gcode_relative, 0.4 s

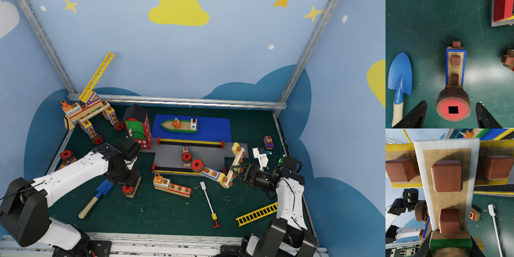R 255 -246 196, 45 84 -29, 13 -38 -92, 31. L 241 174 87, 10 0 -99, -15 -99 -2, 61. Camera -115 -76 901, 62 -1 -78, 3 -100 3

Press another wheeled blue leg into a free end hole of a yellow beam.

T1 G91 G1 X0.0 Y0.0 Z0.0 A0.0 B0.0 C0.0 S0.0
T2 G91 G1 X5.3 Y-1.1 Z-15.7 A-0.2 B-0.5 C0.5 S61.1
